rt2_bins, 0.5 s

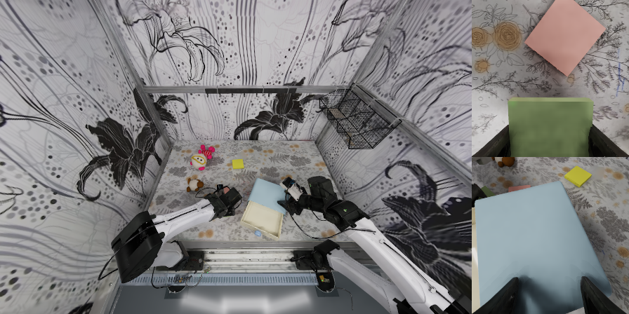R 217 -159 180, 48 54 -69, 75 -66 0, 66. L 209 128 60, 34 2 -94, 9 -100 1, 75. Camera -55 59 799, 64 0 -77, -1 -100 0

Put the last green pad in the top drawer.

0 128 128 128 128 128 128 68 119 101 216 128 126 108 80
